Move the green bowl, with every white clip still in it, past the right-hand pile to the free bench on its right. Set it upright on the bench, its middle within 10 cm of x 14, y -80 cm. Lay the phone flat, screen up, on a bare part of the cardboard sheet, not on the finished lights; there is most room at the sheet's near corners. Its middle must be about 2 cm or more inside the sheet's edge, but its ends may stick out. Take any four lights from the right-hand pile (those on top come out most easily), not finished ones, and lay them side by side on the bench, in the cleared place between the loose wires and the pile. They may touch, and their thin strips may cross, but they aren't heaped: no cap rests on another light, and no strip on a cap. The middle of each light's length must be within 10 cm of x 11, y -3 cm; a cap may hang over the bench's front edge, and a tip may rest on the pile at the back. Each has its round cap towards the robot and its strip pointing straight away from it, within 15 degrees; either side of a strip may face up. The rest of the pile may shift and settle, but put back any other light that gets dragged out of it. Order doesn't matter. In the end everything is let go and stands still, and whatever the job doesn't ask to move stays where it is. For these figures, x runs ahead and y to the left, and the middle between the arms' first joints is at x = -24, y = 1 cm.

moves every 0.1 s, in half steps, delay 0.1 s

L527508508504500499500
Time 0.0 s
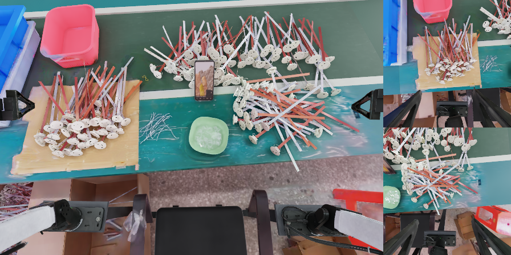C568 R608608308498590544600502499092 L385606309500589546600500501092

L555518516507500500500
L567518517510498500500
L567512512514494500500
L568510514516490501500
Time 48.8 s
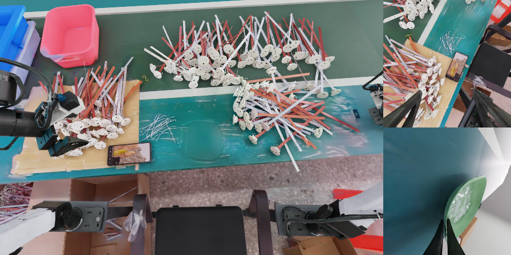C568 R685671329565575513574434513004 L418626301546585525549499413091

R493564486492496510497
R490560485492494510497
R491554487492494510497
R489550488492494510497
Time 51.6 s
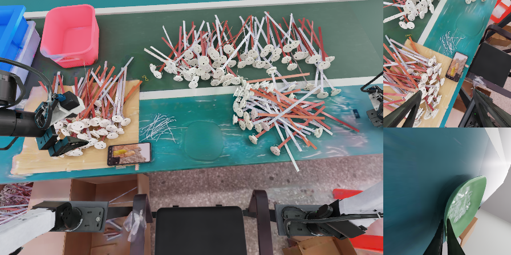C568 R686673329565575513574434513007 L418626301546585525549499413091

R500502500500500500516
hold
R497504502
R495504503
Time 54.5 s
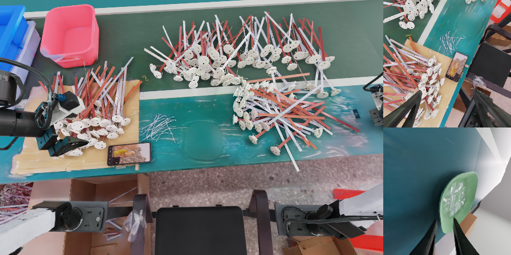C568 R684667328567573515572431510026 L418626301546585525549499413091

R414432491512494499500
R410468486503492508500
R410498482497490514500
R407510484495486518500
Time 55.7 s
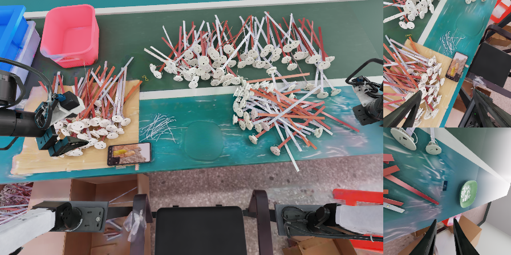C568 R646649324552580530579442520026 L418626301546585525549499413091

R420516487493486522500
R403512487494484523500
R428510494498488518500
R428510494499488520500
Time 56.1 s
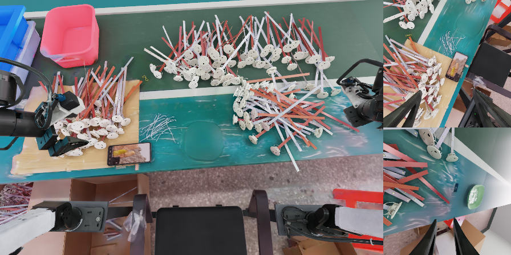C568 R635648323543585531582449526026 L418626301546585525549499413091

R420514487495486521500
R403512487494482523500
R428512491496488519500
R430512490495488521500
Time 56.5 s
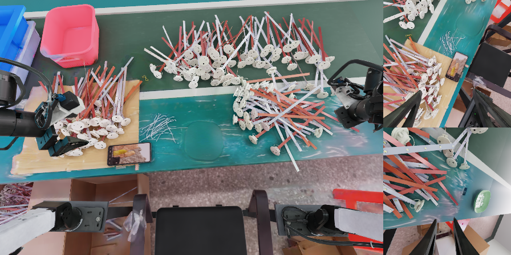C568 R623647321534588534583456533026 L418626301546585525549499413091

R420512487493488522500
R403504489494484523500
R429502496498488518500
R430498497499488520500
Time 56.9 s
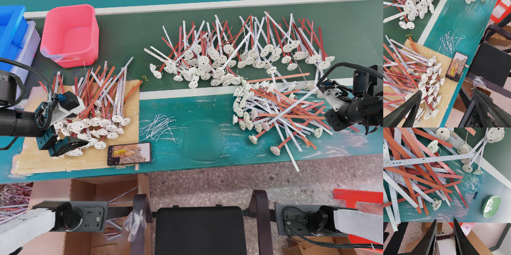C568 R612647319524592532584464540026 L418626301546585525549499413091

R421496494499488520500
R403492494499484523500
R428492498501488519500
R428494498499490520500
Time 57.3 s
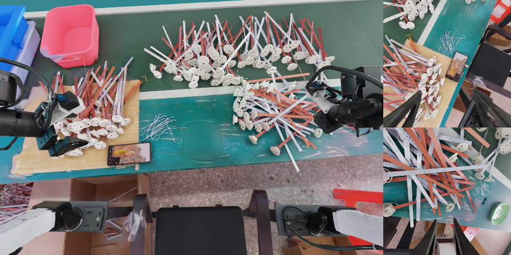C568 R600647317514593533584471546026 L418626301546585525549499413091

R419496495498488521500
R402496495497484524500
R427496497498490518500
R429506496498490518500
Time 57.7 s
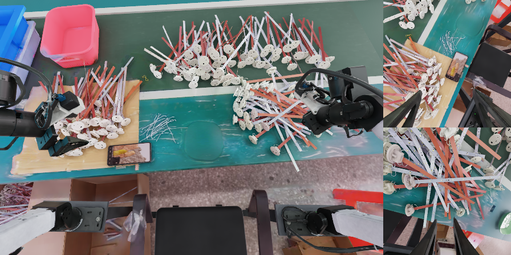C568 R589646316504594533583478551026 L418626301546585525549499413091

R424514492498490518500
R416522490496488519500
R432526489494490516500
R445536484492494513500
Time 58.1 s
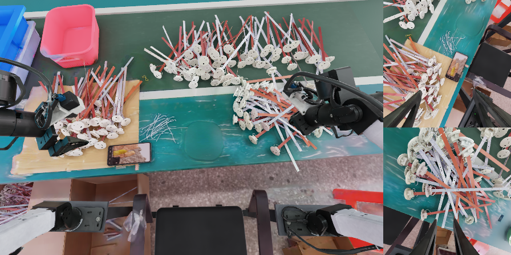C568 R578646316496594535581483556026 L418626301546585525549499413091

R454540486492494510500
R457542483491494508500
R464540483490496507500
R470538484491496504500
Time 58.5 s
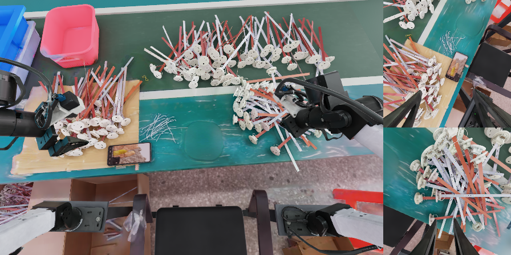C568 R572648316491593535581486557026 L418626301546585525549499413091

R474538487491496504500
R475538488491496504500
R477538487491496504500
R477540487489494502500
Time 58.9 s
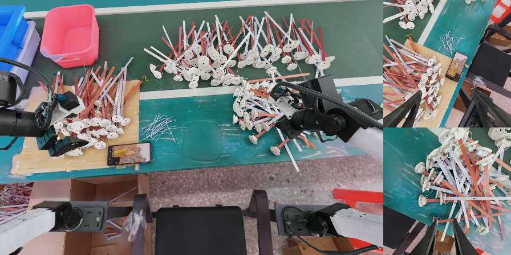C568 R569649315489593536581487558026 L418626301546585525549499413091

R478538486489494502500
R484536487489496502500
R486534487488496501500
R489534488488496501500
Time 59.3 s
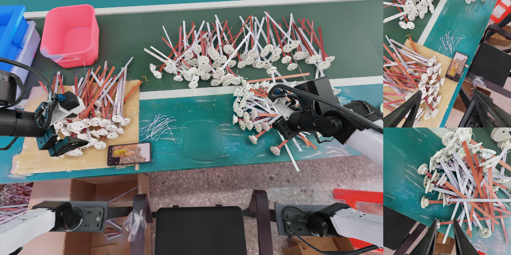C568 R567650315487592536580488558026 L418626301546585525549499413091

R490532490488496501500
R490532490488496501500
R490532490490496500500
R490532490490496500500
R490532490490496500500
R490532490490496500500
R492532488490496500500
R493532490490496500500
R493526490490496500500
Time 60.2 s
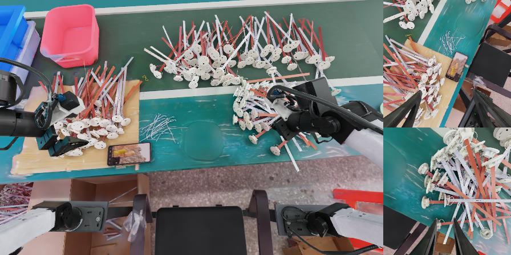C568 R566651315487593535580489559026 L418626301546585525549499413091

R493520493493496500500
R494520495493498500500
R494518495493498500500
R494518495493498500500
R494518495493496500500
R494516495494496502500
R494516495494496502500
R494516495494496502500
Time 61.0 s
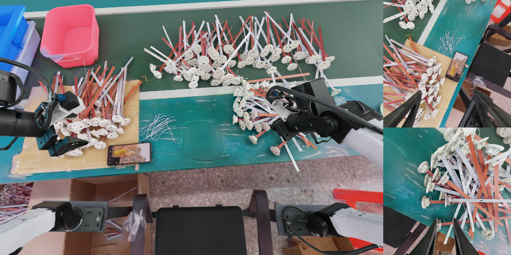C568 R566652314487593534580490559026 L418626301546585525549499413091

R495516493494498499500
R495516493494498499500
R497516495494498499500
R497516495494498499500
R497516495494498499500
R494534502496498498500
R490548507498500497500
R492556503495502493500
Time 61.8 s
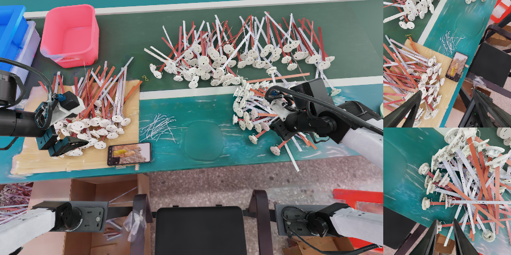C568 R565653315486593535580490559026 L418626301546585525549499413091

R499542498495502493500
R501536502497502495500
R502532503498502494500
R501536502497502492500
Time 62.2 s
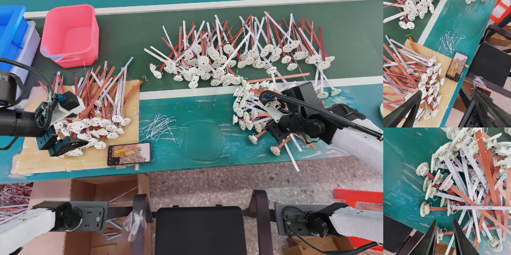C568 R564658316487593535580490559026 L418626301546585525549499413091

R502534499497502492500
R503532501498502494500
R503530501498502494500
R503532501498502494500
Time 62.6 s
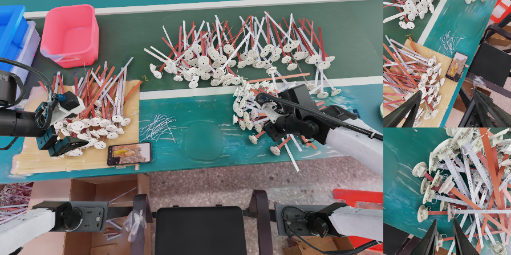C568 R563662317488593535581488558026 L418626301546585525549499413091

R503528498498502494500
R505524497495502493500
R505518497497502495500
R505514497
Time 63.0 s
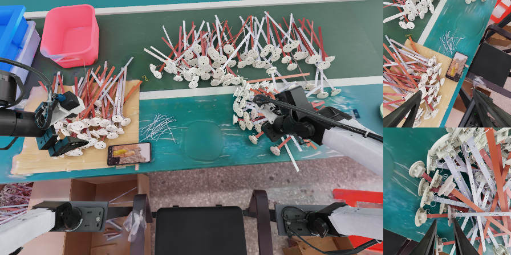C568 R563664318489593535581487558026 L418626301546585525549499413091

R505512497
R504512495
R505512497
R505512497
R503510498
R503510498
R503512498
R503512498
R505512497
R505512497
R504512495
R505512497
R503512498
R503510498
R503510498
R503510498
R503510498
R503510498
R503510498
R502508496
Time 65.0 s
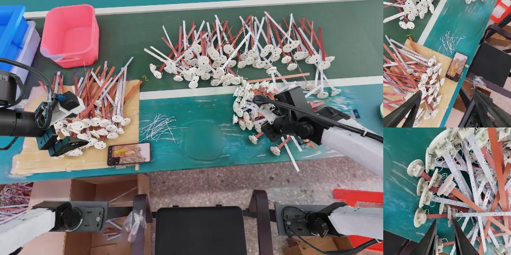C568 R563665318490593535581487557026 L418626301546585525549499413091

R502506496
R502504499
hold
hold
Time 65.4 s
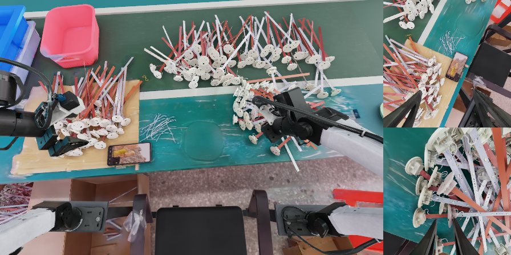C568 R563665317491593535581487557026 L418626301546585525549499413091

R500502500499500498473
R500502500500500500473
R499500498500498500493
hold
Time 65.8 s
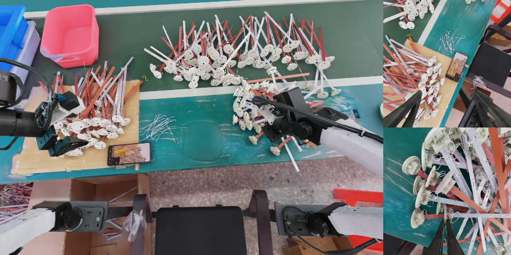C568 R564665318492593535581485557003 L418626301546585525549499413091

R496500498
R496500498
R496500498
R496500498
R496500498
hold
R496472501506498505498
R495444503516498509498
R487404502513498508498
R483372500509500506498
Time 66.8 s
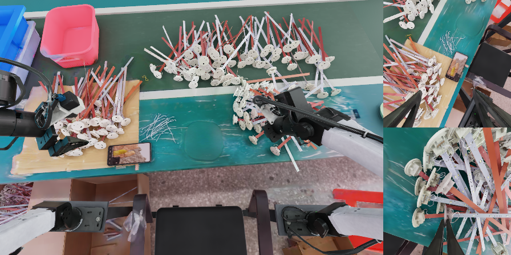C568 R564663317492593536581485557003 L418626301546585525549499413091

R471358510505500504498
R467352515502502503498
R476396514
R484446519505504504498
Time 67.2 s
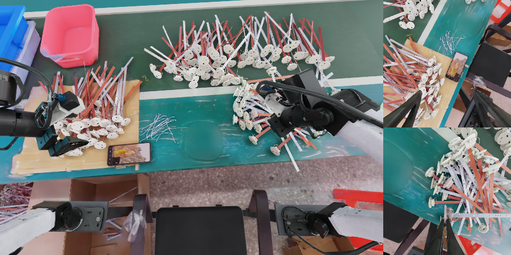C568 R560643315492594533579487559003 L418626301546585525549499413091

R497484509
R498488508
R498482508504504502498
R498480508504504502498
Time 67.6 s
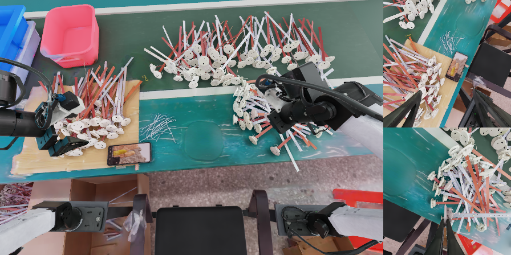C568 R559642316492594532580487559003 L418626301546585525549499413091

R498480508504504502498
R498480508506504501498
R498482508506504501498
R498482508506502501498
R500482510506504501498
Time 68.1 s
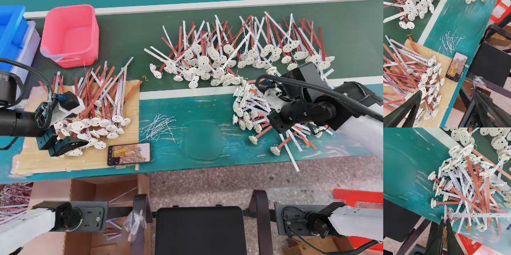C568 R559641316491594532580487559003 L418626301546585525549499413091

R500482510506504501498
R500482510506502501498
R500482510506502501498
R500482510506502501498
R500482510506502501498
R500482510506502501498
R500484507
R502488506
R502494503
R501494502
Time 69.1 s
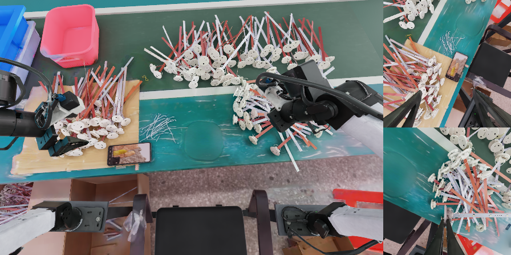C568 R559640317491594534580487558003 L418626301546585525549499413091

R503494501
R503494501
R503494501
R503494501
R473496492503490501498
R444498483503480501498
R445500484503480501498
R440502488503476501498
R433504488502472499498
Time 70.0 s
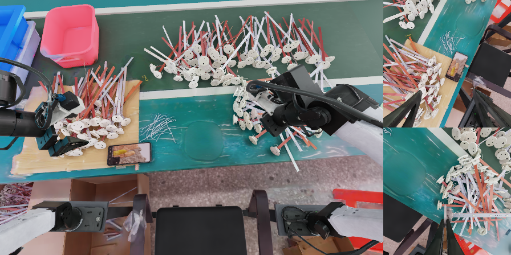C568 R552640314488593534575486565003 L418626301546585525549499413091

R429506486502470499498
R425506483502468499498
R421506481503466501498
R424506482503468501498
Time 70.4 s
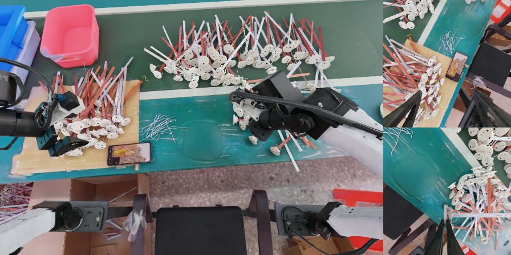C568 R540641311484593532564485576003 L418626301546585525549499413091

R423506480503466501498
R420506480502464499498
R424506482502466499498
R423508480502466499498
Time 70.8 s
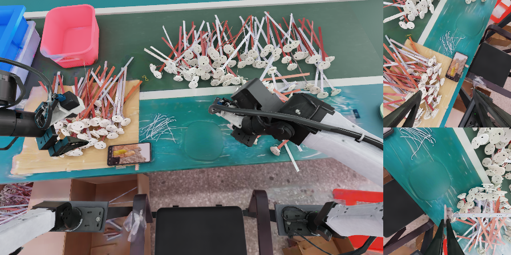C568 R528641307480593530550483585003 L418626301546585525549499413091

R419508478503464501498
R422506478501466502498
R420508475500464500498
R417508475500462500498
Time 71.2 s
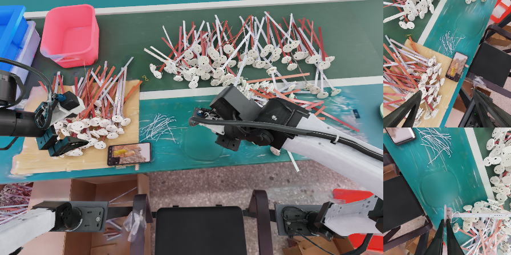C568 R516642304476593528535481592003 L418626301546585525549499413091

R424510475500464500498
R426516471497464499498
R424522470496464501498
R422524468496464501498
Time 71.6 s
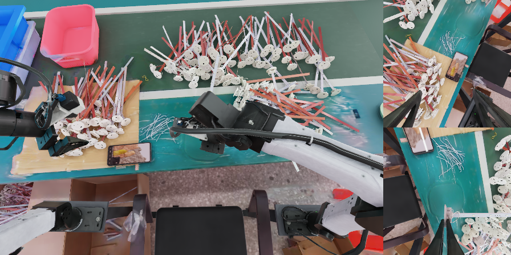C568 R503643301471592525519480596003 L418626301546585525549499413091

R437548468490472500498
R451564471488480501498
R457576473486484500498
R472582473481490501498
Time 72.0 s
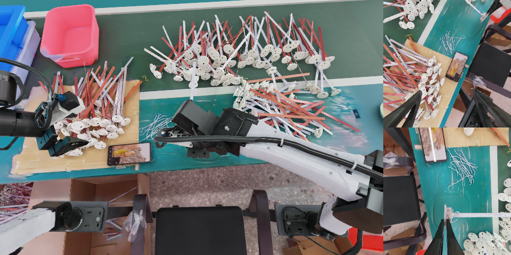C568 R493649298468593520507482598003 L418626301546585525549499413091

R485588471479492498498
R498582472479494498498
R500570476481496496498
R504560481482496498498
